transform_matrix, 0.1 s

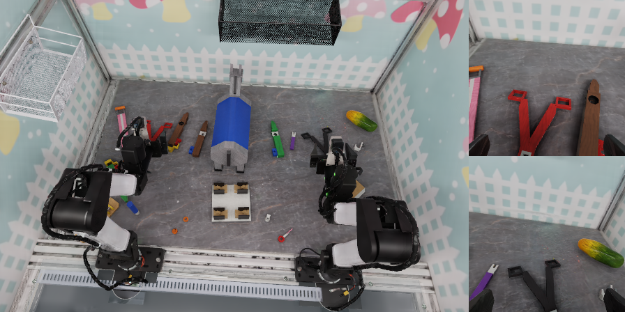R 367 -313 135, 99 -6 -14, -3 -98 18, 93. L 399 303 101, 93 6 -35, 7 -100 2, 93. Camera -145 -12 944, 49 2 -87, 6 -100 1
right matrix: 0.152 -0.035 0.988 0.367 0.168 -0.984 -0.060 -0.313 0.974 0.175 -0.143 0.135; gripper: 0.093
left matrix: 0.348 0.074 0.935 0.399 0.047 -0.997 0.062 0.303 0.937 0.022 -0.350 0.101; gripper: 0.093

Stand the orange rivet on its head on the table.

right matrix: 0.180 -0.013 0.984 0.364 0.169 -0.985 -0.043 -0.306 0.969 0.174 -0.175 0.133; gripper: 0.087
left matrix: 0.386 0.057 0.921 0.395 0.038 -0.998 0.046 0.297 0.922 0.018 -0.387 0.098
